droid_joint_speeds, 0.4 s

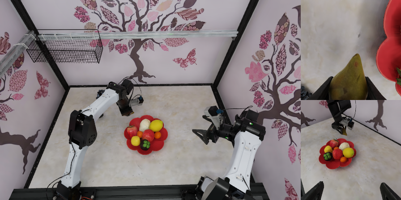R joints -35 64 65 -79 -63 -76, 236 -286 274, 58 68 -44, 75 -66 -2, 92. L joints -28 134 124 -69 0 43, 446 76 89, 18 -9 -98, -93 -34 -14, 48. Camera -126 -54 888, 64 -1 -77, -2 -100 0

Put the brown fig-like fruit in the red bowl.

[0.00, 0.00, 0.00, 0.00, 0.00, 0.00, 0.01, -0.26, 0.05, -0.11, 0.07, 0.01, -0.44, 0.54]
